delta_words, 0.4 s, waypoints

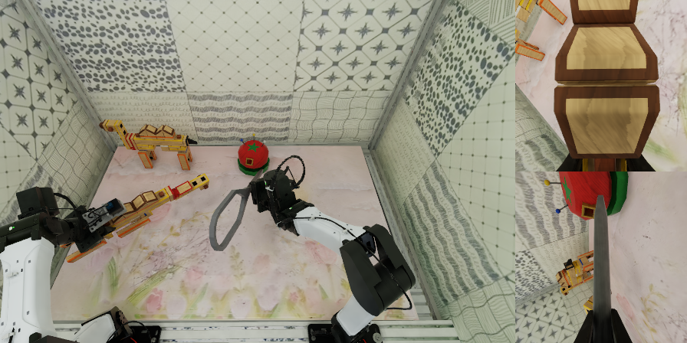R -18 711 518, -49 47 73, 10 86 -49, 16. L -417 665 352, 20 81 55, 56 37 -74, 31. Camera 869, 0 77 63, 100 0 0

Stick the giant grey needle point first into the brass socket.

R left 39 up 34 away 5 cw 3 tipleft 12 close 16 L right 0 tipaway 0 close 31
